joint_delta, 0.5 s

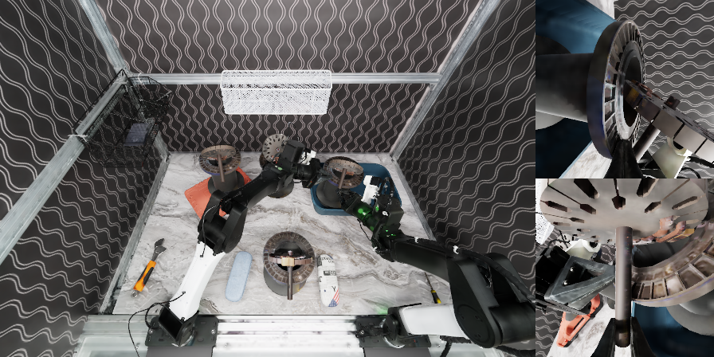R joints 8 83 28 42 -18 43, 395 -198 164, 87 44 -23, 16 -68 -72, 14. L joints -36 140 120 -6 45 -67, 459 -164 175, 11 -93 -34, -1 -34 94, 1. Camera -55 57 800, 63 0 -78, 0 -100 0

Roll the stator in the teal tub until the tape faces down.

R433692465914309692486 L499518496475493502501
